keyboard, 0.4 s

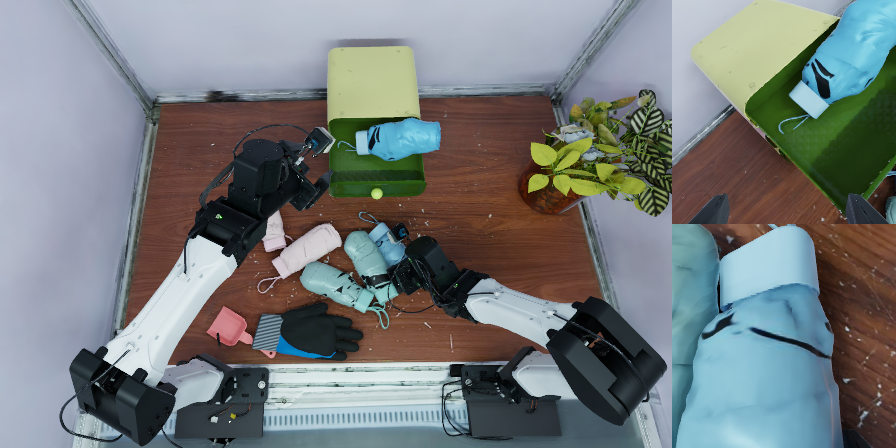R 141 909 247, -30 83 48, 85 0 53, 64. L -53 647 368, 46 51 72, 71 28 -65, 62. Camera 927, -2 93 35, 100 2 0

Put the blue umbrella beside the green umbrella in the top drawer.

R> a1 f4 w3 x40 L> d59 f4 w42 i5 e20 j10 z8
